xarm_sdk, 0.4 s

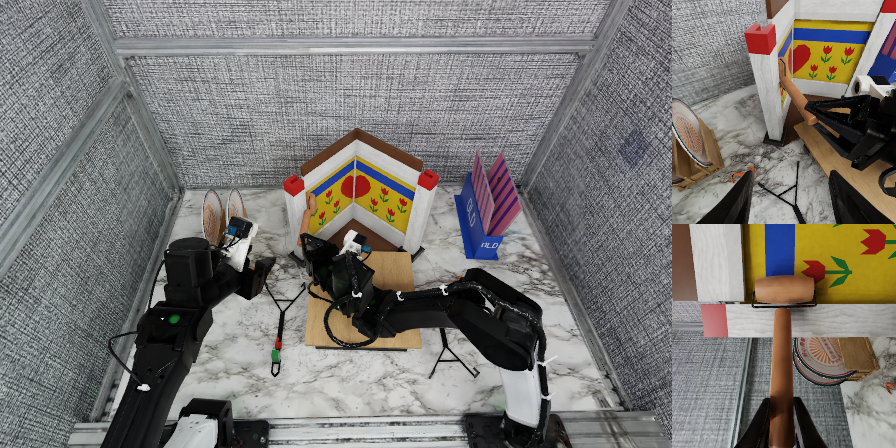R 362 128 214, 85 53 1, 0 0 -100, 18. L 284 216 266, 79 -45 -42, -50 -87 -1, 56. Camera -151 66 873, 65 -1 -76, -2 -100 0
right.set_servo_cartesian([362.5, 127.6, 214.0, -89.7, 0.0, -58.1])
right.set_gripper_position(160)
left.set_servo_cartesian([284.2, 216.1, 265.7, -178.6, -65.0, -31.1])
left.set_gripper_position(504)

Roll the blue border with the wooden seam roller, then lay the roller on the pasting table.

right.set_servo_cartesian([367.1, 128.9, 217.5, -88.5, -0.8, -57.0])
right.set_gripper_position(33)
left.set_servo_cartesian([284.3, 216.1, 265.8, -178.6, -65.0, -31.1])
left.set_gripper_position(500)
